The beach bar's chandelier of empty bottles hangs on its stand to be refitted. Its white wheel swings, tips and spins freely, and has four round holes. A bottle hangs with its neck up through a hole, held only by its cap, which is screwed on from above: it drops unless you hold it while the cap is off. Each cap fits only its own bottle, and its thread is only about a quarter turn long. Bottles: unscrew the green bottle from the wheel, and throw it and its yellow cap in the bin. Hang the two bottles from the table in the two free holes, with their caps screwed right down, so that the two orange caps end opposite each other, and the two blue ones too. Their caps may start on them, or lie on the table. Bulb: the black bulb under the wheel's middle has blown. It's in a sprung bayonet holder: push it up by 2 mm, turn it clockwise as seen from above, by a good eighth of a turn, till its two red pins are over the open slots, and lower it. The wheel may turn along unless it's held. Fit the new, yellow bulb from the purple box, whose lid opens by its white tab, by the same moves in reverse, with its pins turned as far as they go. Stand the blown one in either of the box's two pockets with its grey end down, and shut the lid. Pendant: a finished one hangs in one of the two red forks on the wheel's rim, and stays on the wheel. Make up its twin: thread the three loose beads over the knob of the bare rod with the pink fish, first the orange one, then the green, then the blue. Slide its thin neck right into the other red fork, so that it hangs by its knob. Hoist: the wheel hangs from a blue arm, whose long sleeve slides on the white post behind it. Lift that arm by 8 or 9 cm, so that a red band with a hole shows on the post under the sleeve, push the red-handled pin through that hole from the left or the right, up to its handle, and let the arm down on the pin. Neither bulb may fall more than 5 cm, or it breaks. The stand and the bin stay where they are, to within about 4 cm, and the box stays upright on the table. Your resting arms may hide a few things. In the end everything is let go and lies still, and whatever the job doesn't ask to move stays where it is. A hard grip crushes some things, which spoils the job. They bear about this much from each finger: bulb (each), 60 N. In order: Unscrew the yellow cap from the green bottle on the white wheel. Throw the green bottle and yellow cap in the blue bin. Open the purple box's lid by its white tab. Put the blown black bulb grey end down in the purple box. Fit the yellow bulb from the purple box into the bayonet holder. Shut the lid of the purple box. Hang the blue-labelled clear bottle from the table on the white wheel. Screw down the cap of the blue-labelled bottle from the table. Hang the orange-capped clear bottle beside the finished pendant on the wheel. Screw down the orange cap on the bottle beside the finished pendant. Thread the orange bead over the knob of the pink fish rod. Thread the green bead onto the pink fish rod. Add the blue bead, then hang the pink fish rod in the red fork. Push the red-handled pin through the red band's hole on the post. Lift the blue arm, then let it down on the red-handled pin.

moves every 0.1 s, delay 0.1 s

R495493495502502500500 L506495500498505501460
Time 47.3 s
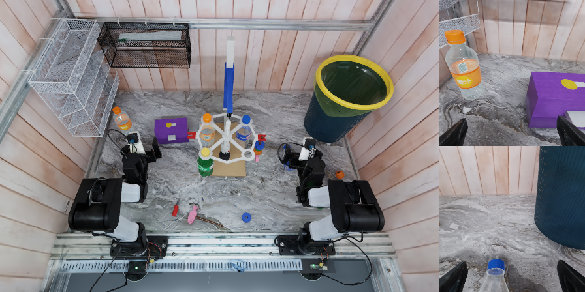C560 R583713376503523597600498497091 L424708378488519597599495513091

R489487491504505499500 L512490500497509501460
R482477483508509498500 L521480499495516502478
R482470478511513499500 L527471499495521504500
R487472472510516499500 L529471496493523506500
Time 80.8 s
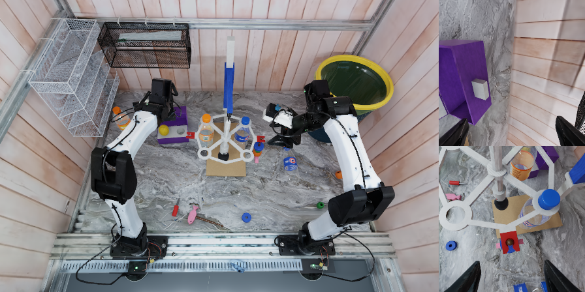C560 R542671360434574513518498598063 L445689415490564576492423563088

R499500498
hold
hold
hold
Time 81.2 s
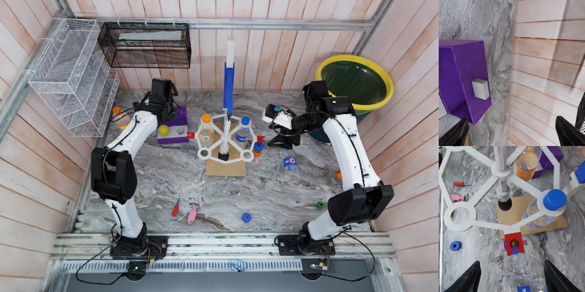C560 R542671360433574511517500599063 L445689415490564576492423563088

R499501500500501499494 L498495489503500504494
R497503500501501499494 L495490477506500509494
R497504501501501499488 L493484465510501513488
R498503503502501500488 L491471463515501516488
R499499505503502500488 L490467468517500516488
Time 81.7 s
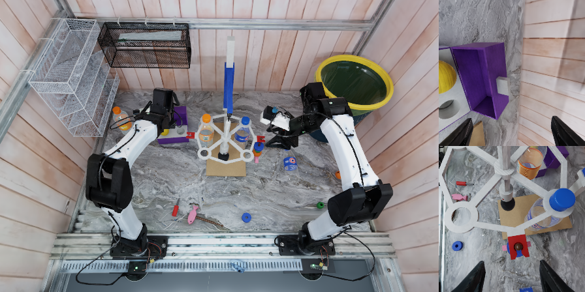C560 R541673359433574509516502599051 L445692405488564576498423564076

R499499504503502500493 L492474470515501518493
R498498504503502500500 L494484470512501519500
R498499503 L495492467510502520500
R498498504503501500500 L496497467508503520500
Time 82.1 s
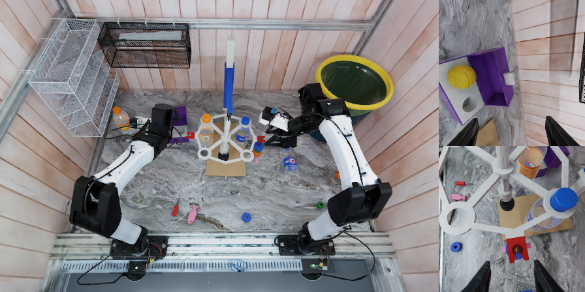C560 R540674359433574509516502599042 L446689392483554583513418556067

R499498503503502499500 L497499467507503520500
R499497504503502499500 L498500471507503519500
R498499503503502499500 L499504472505504520500
R499499504503502499500 L499507472504505521500
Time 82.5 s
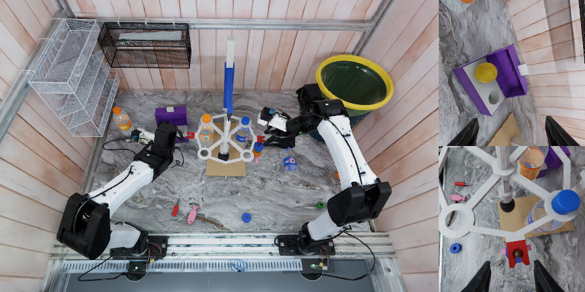C560 R539675359433574509515502599042 L448693379481548585531420552067

R500500504503502499500 L498505477504504519500
R500499504503502499500 L500508477504505520500
R499500504503502499500 L501510476503506521500
R499499504503502499500 L500506482503505517500
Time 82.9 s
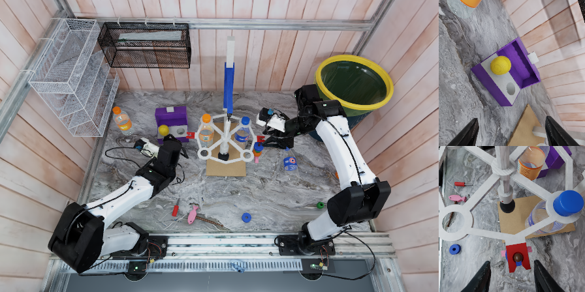C560 R538676359433574508515503599042 L450699369481545587549427548067

R499499504503502499500 L501506482503505519500
R499499505503503499500 L502507482503507520500
R499500505503503499500 L506513478502509523500
R499500505503502499500 L506514478502510525500
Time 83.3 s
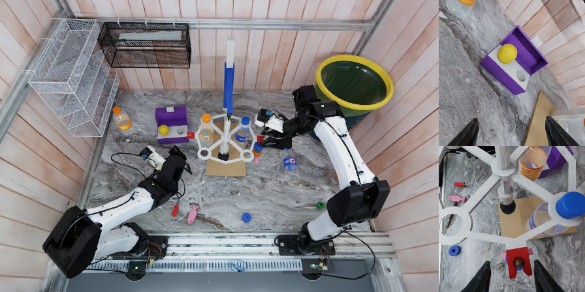C560 R537677359433573508515503599042 L453705361484543589566438542067

R499500505504502499500 L507509482503510525500
R498500505504502499500 L508507484504511525500
R498501505504503499500 L511503488505511524500
R498500505504503499500 L513503489505511524500
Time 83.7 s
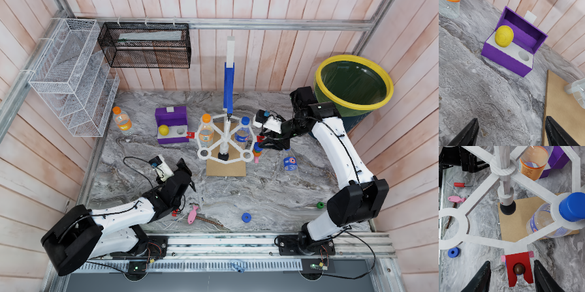C560 R535679359432573507515504599042 L458712353489540591584455530067

R499499506504503499500 L517501492505511524500
R499498506505503498500 L520500493506511524500
R499498506505503498500 L526497496508512524500
R499500505504503498500 L531495497509512523500
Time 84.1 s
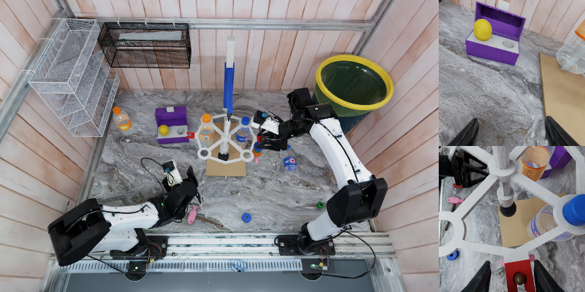C560 R534681360432573507515504599042 L466715348497536593596474513067

R502498506504503498500 L535491501511511520500
R503496506505503498500 L539485505512509516500
R504495506505503498500 L541480509513507512500
R504495505505503498500 L545476512514506507500
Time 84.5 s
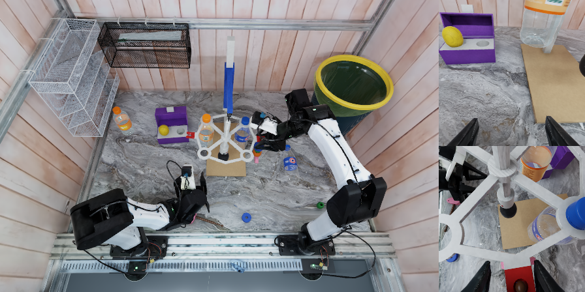C560 R533681360432573507515504599042 L478717346506531595600495496067

R504496505504503498500 L543477512513504505500
R504496504504503498500 L538481512512503503500
R504496504504502498500 L532482511511502502500
R503497503503501498500 L520485509508500501500
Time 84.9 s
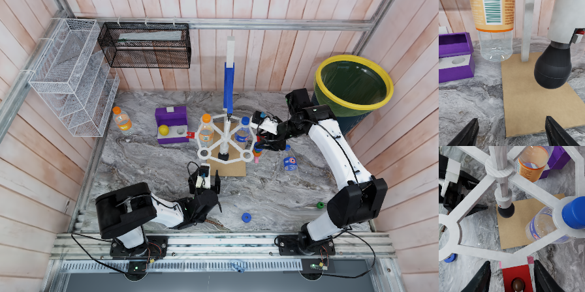C560 R533681360433573510516502599042 L491714348513523597599501487067

R502499502 L517486508507499501500
L516487507507499500500
L516491507506499500500
L514493506505499501500
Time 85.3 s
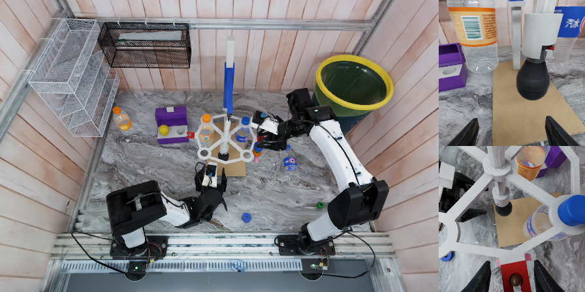C560 R534681361434574511517500599042 L497712349515518597599503484067

L512492506505498500500
L512492506505498500500
L511493506504499500500
L510494506504499500500
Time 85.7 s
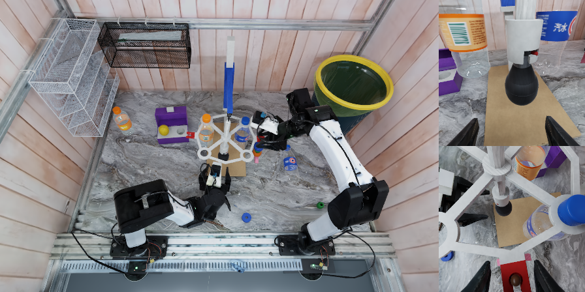C560 R534681361434574511517500599042 L501711350516515598599504483067

L508494505503499500500
L507496504503498500500
L505496504
L504497503
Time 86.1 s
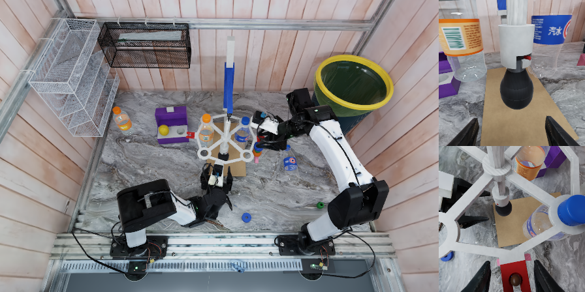C560 R534680361434574512517500599042 L502711351516514598598505483067

L502497504
L502497504
L502497503
L501498502
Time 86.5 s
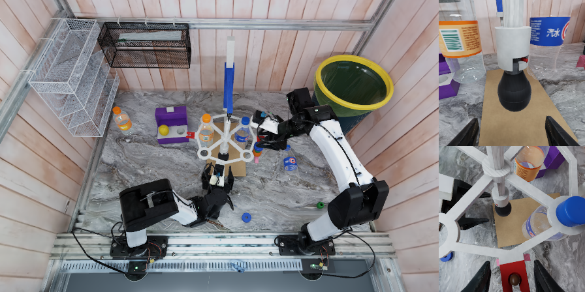C560 R534680361434574512517499599042 L503710351516512598599505484067

hold
hold
hold
hold
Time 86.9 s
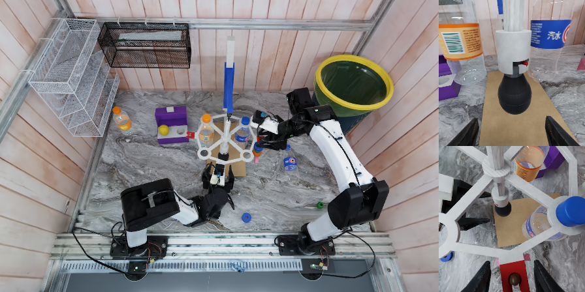C560 R534680361434574512517499599042 L503710351514512598599505485067

hold
L502500508
L504500515
L504500513
L503501515
L504501514
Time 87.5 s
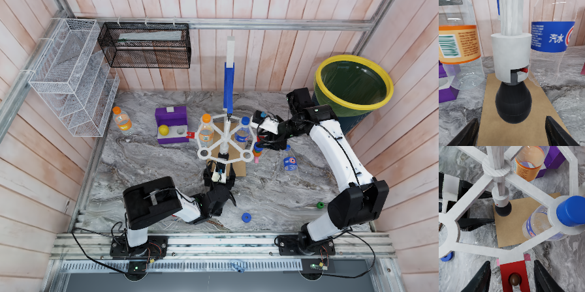C560 R534680361434574512517500599042 L504709354513511598599505486067

L506501516
L504501512
L504501509
L504501509
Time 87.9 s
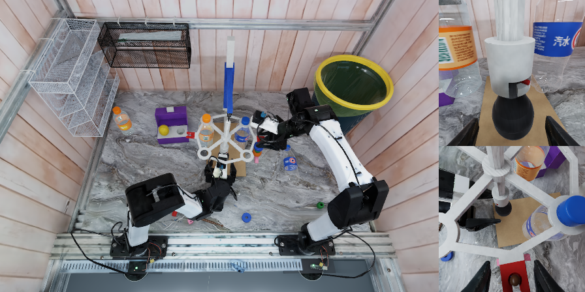C560 R534680361434574512517500599042 L505710358513511599599505486067

L504501510
L504501511
L503501511
L503501509
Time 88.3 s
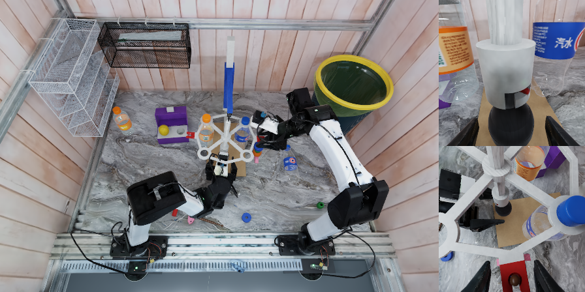C560 R534680361434574512517500599042 L506710361513511598599505486067

L502501506
L502501503
L502502502
L501501502
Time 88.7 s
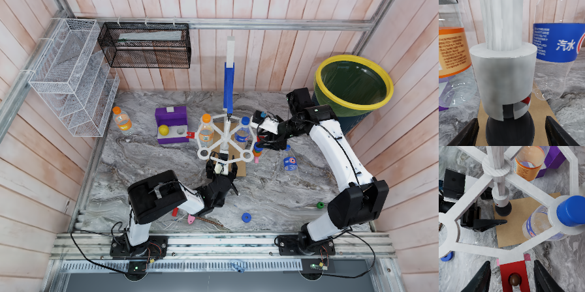C560 R534680361434574512517500599042 L506710362514511598599505486067

L501501502499502500494
L501501502500502500494
L500501502500501500488
L500501500500501500488
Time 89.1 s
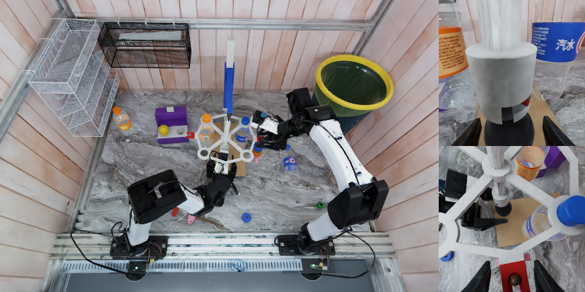C560 R534680361434574512517500599042 L506710362515512598599505484059

L500500500500500500488
L500500500500500500488
L499500500500500500488
L499500500500500500488
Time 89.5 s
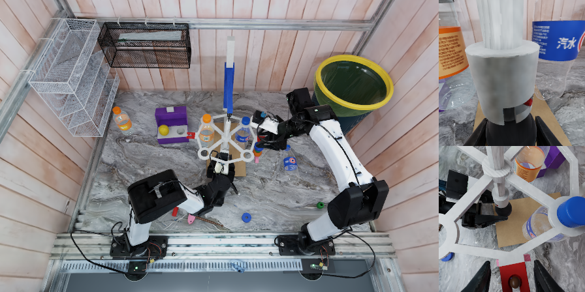C560 R534680361434574512517500599042 L506710363516512598599505484044

L499500500500500500494
L499500500500500500494
L499500500500500500494
L499500500500500500504
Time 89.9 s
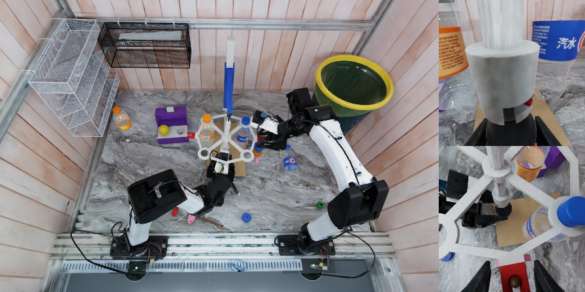C560 R534680361434574512517500599042 L506710363516512598599505484044

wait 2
L500496499
L500491500
L500487500
L500483500
L501484500
L501484501
L502484501502500497500
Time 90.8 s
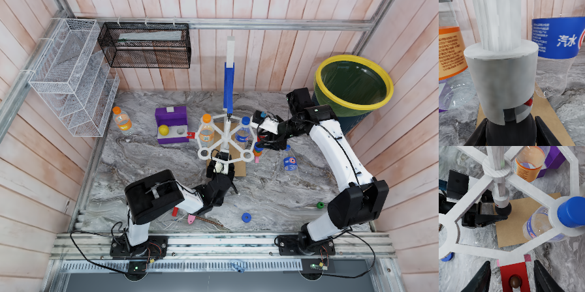C560 R534680361434574512517500599042 L506710362515514598598507483044

L502484501502500496500
L503483501502504496500
L503483501502509496500
L503484501501514495500
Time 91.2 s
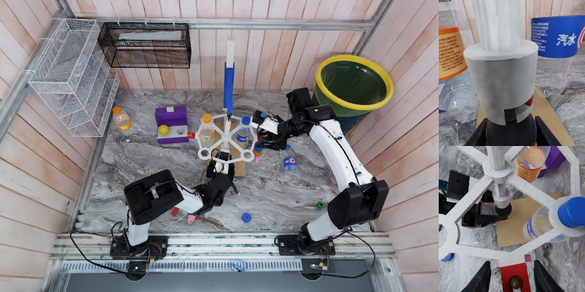C560 R534680361434574512517500599042 L506710363517515597598508481044

L504484499502518495500
L507483498502522494500
L510484497502524493500
L511484496502525493500
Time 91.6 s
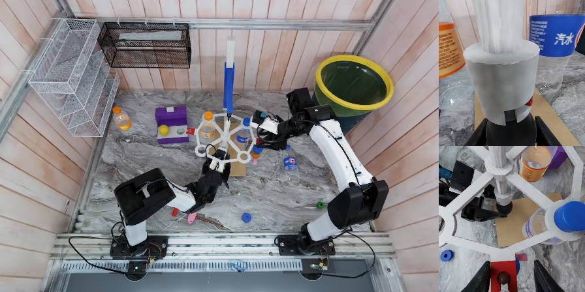C560 R534680361434574511517500599042 L505710363532518593594507467044

L512485494503525493500
R501500505 L512486493502526493500
R502499509504502500500 L513486491501527492500
R504499514506503499500 L514487490500528492500
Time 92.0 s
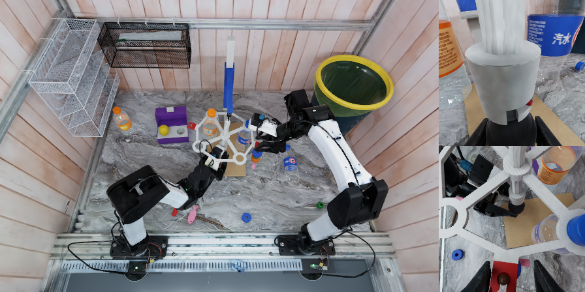C560 R532681357433574505514506599042 L505710364548518586586507450044

R506499517508504499500 L515489487500530492500
R507500518508504498500 L516492484499531493500
R507500519508504497500 L516493482499532494500
R508500520509504497500 L517496479499533495500
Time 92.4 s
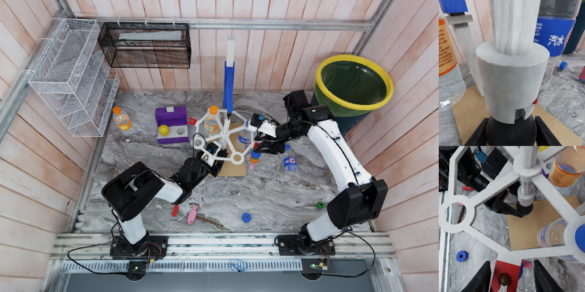C560 R531680355431572503512508599042 L504709366563517575576504435044

R509500521509505497500 L517497478498534495500
R509500521509505497500 L518497478498535495500
R509501521510505496500 L518498478497536495500
R510501521510505496500 L518499477497535496500
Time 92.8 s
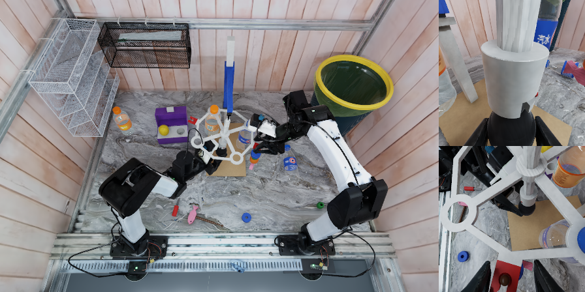C560 R531680355431572502512509599042 L504708366577516562562503422044

R510501522510505496500 L518501474496535496500
R510501522510505496500 L516504473496529496500
R510501522510505496500 L515506473496525496500
R510501522510505496500 L513509472495520497500
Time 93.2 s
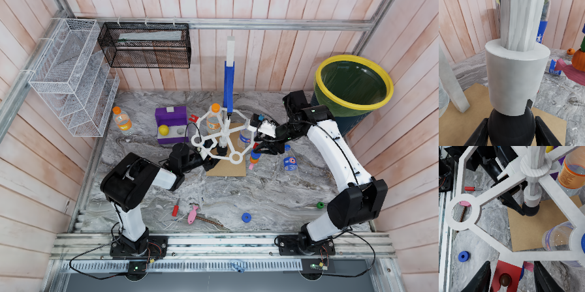C560 R531680355431572502512510599042 L504708366586514549549502413044

R509500523510505497500 L512511475496517497500
R508499523510504498500 L511513476496515498500
R508498523510504498500 L510516477496514498500
R507498523511504499500 L509517477496513498500
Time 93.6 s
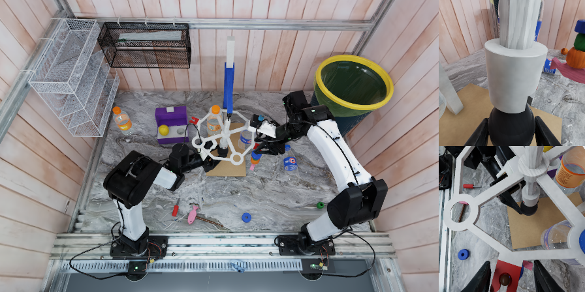C560 R531681355432574502513509599042 L505709366588513545545501411044

R507498522510504499500 L508520477495513499500
R507498522510504499500 L508522476494513500500
R506498521510504499500 L507525475493513501500
R505498520510503498500 L507528474493513502500
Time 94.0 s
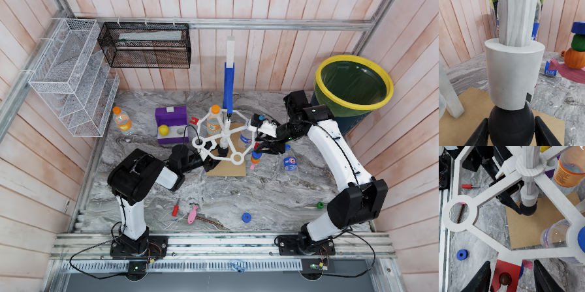C560 R532681356432573503514509599042 L505709366589509545545503411044

R505498519509503498500 L507530474492513502500
R505498518509503499500 L507530473491513503500
R504498517508503499500 L507530474490513504500
R504498515508502499500 L506530474489513504500
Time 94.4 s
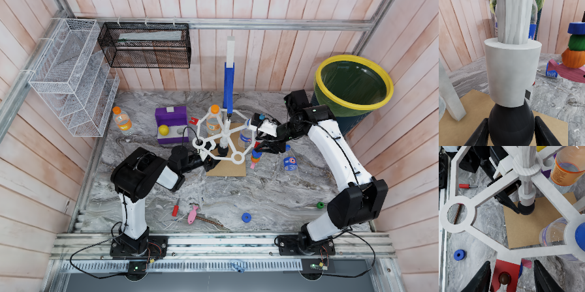C560 R532681357432574505514507599042 L505709367589506546545505411044

R503498514507502499500 L506530474489513504500
R502498512506502499500 L507530473488513504500
R502498511506502499500 L507530473488513504500
R502499510506501499500 L507529473488513504500
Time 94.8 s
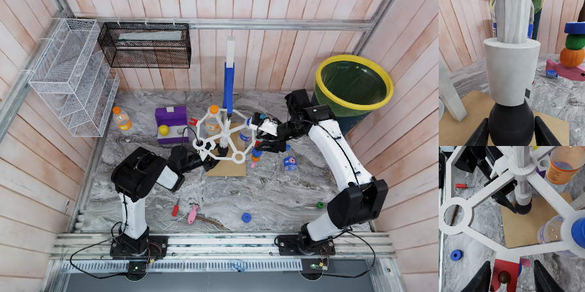C560 R533681358433574506515505599042 L505709367589506546545506411044

R502499510506501499500 L507529474488512504500
R502499510506501499500 L507529474488512505500
R502499510506501499500 L507529474488512505500
R502499510506501499500 L507526475488508505500
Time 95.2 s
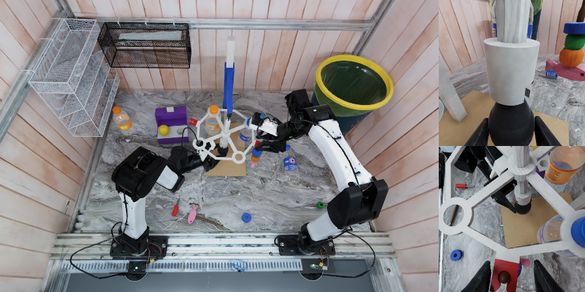C560 R533681358433574506515505599042 L504709367589505545545506411044

R502499510506501499500 L507524475488504504500
R502499510506501499500 L507521476488499504500
R501499510505501499500 L507518479488495505500
R501499508505501499500 L507515482489493505500
R500499507504501499500 L507511485491491504500
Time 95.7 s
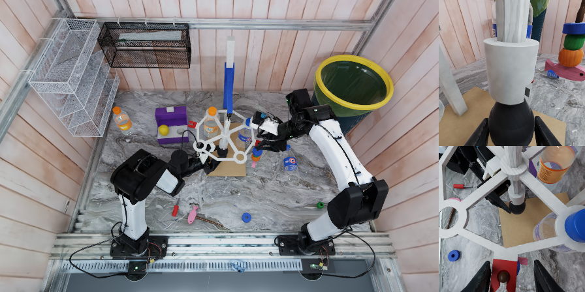C560 R533680359433573508516504599042 L504710364586506551551504414044

R499500505503500499500 L507508489492489504500
R498500502 L506505491493488503500
R498500499 L504503494495487503500
R498500497 L502500497496486503500
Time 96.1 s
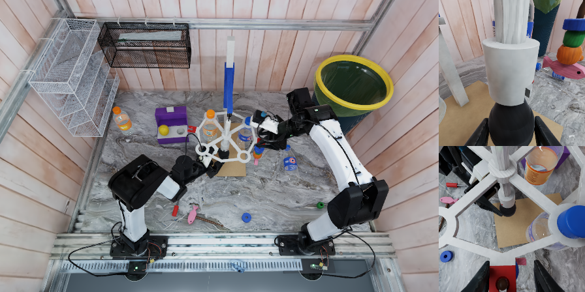C560 R534680362433574512517499599042 L506710362579510561561501421044

R498500495 L500500499497490503500
R498501493 L498500500498493502500
R497500492497499501500 L497500502499495501500
R498500492497499501500 L496500502499495501500
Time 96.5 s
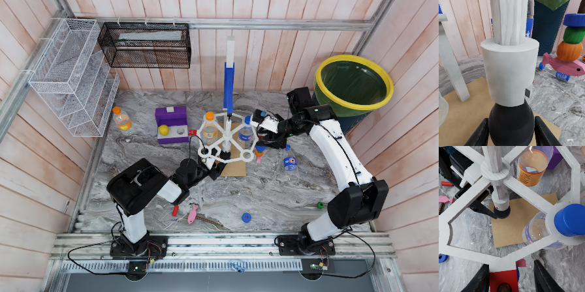C560 R534680363434574514518497598042 L507710361575512565566500425044

R499500493497499501500 L497500501499496501514
R499501493497499501500 L497500501499496501513
R499501493497499501500 L497497502500496500509
R499501493497499501500 L498486506504497497500
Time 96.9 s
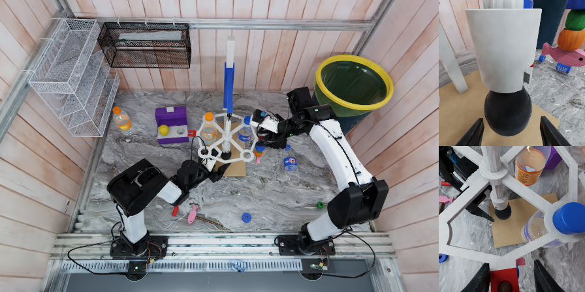C560 R534680363434574514518497598042 L507714360574519565566499425056

R499500494497499501500 L499481506505497496500
R499500495 L500482505505498496500
R499500496 L501484505505495496500
L501489504504491497500
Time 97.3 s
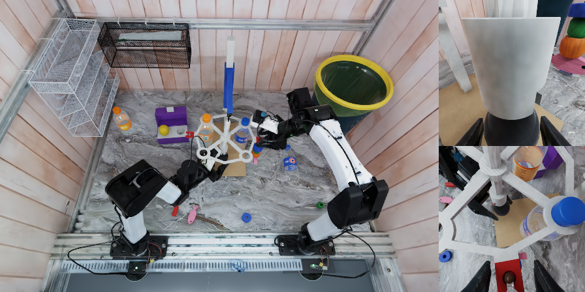C560 R534680361434574512517500599042 L506712361572517568569500427056

L501492503503485498500
L499494504503479498500
L496494507503475499500
L493495510503471499500
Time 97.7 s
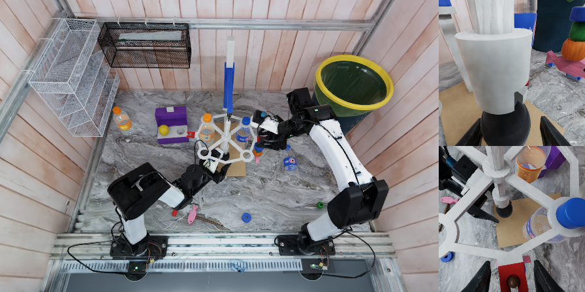C560 R534680361433574511517500599042 L507711360563516576577502436056

L491496512502470499500
L490502511501469500500
L488509509499469502500
L487514508498469503500
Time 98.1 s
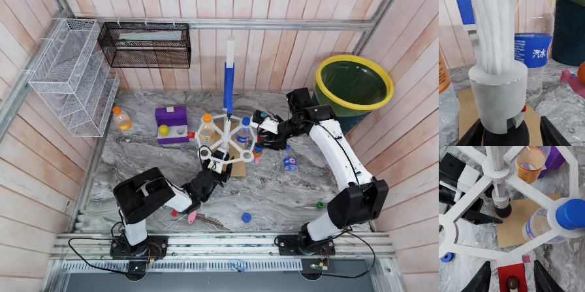C560 R534680361433574511517500599042 L508706361539509592592502461056

L487514507498472504500
L487515506498475504500
L488515504497483505500
L490516503497489505500
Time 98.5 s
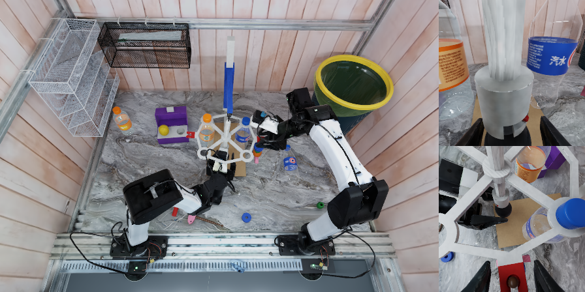C560 R534680361433574511517500599042 L507706363519508598598501481056

L493516502497494505500
L497515502497497505500
L500514501497499505500
L501514501497499505500
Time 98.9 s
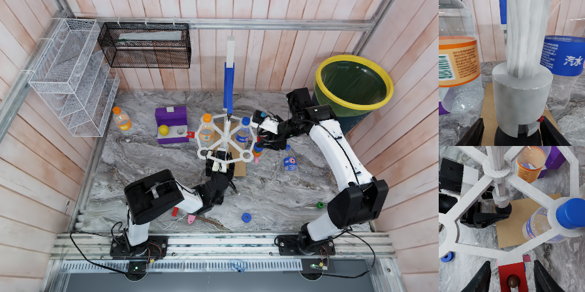C560 R534680361433574511517500599042 L505706363512509599599502487056

L501512501498500504500
L501508500
L501504500
hold
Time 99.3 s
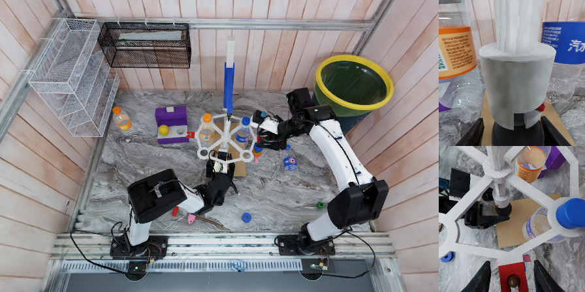C560 R534680361433574511517500599042 L505710364511512599599505488056

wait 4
L503499499
L504499498
L504499498
L503500499
L501500500500499500494
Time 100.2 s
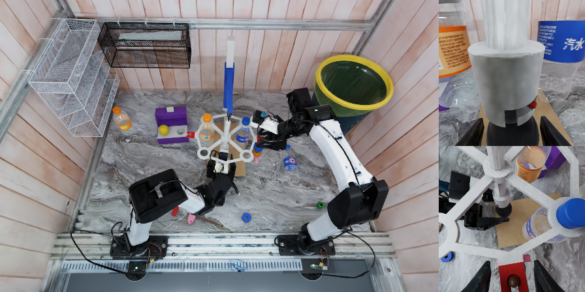C560 R534680361433574511517500599042 L506710363512512599599505487056

L500500500500499500494
L499499500500499500488
L499500499500499500488
L499500499500499500488
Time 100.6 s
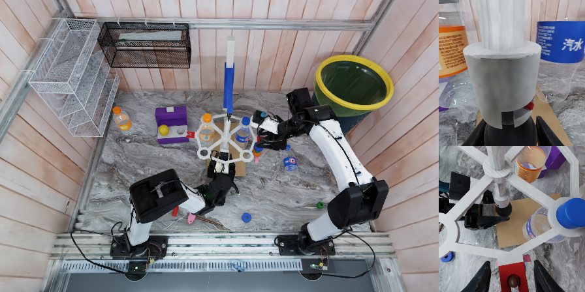C560 R534680361433574511517500599042 L506710363512511599599505487046

L499500499500500500488
L499500500500500500494
L499500500500500500494
L500497500501500499494
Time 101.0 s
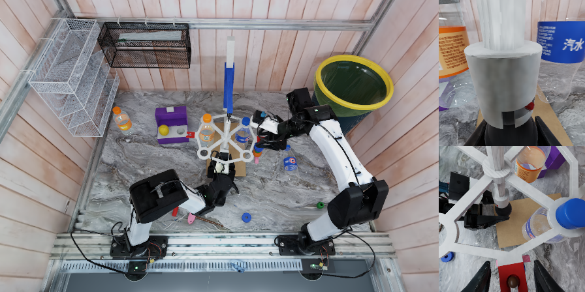C560 R534680361433574511517500599042 L506710363512511599599505488044

L500493501501500497504
L501490501502500496500
L501486501503499495500
L502483502503499494500
L502480502504499493500
L503480502504500493500
L503480502504500493500
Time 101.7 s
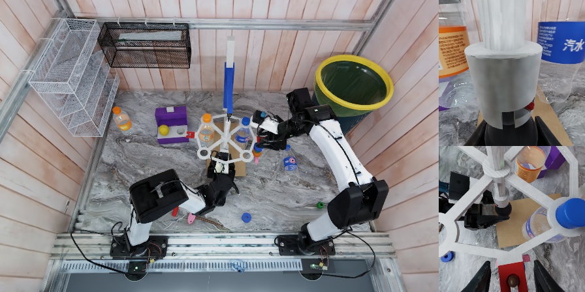C560 R534680361433574511517500599042 L506710363511511599599505488044

L503480502504500493500
L503480502504500493500
L503480502504500493500
L503480502504500493500
L503480502504500493500
L502481502504500493500
L502482501504500493500
L502484501503500494500
L502486501503500494500
